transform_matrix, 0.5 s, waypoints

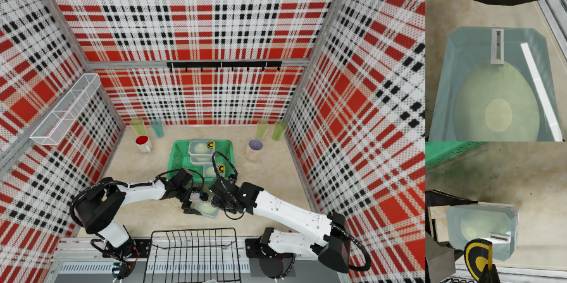R 148 -94 140, 29 30 -91, -25 -89 -37, 2. L 170 -13 39, -18 -68 -71, -97 25 1, 80. Camera -123 -72 866, 65 1 -76, 0 -100 -1
right matrix: 0.924 -0.248 0.292 0.148 -0.335 -0.893 0.300 -0.094 0.186 -0.374 -0.908 0.140; gripper: 0.002
left matrix: -0.167 -0.969 -0.185 0.170 -0.687 0.248 -0.683 -0.013 0.707 0.013 -0.707 0.039; gripper: 0.080

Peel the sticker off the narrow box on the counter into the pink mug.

right matrix: 0.929 -0.233 0.286 0.154 -0.318 -0.900 0.298 -0.100 0.188 -0.368 -0.911 0.150; gripper: 0.000
left matrix: -0.131 -0.971 -0.198 0.163 -0.745 0.228 -0.627 0.001 0.654 0.065 -0.753 0.022; gripper: 0.069
